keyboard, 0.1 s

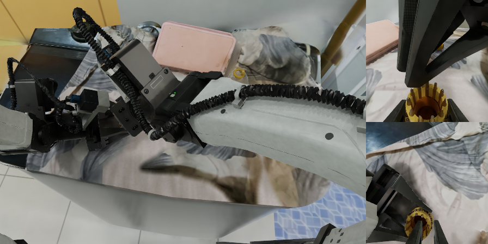R -96 467 250, -44 78 45, 71 0 70, 15. L -109 519 237, 95 21 22, 23 -1 -97, 49. Camera 546, 2 91 41, 100 -2 0

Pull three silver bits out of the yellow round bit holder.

R> f2 x1 L> x6
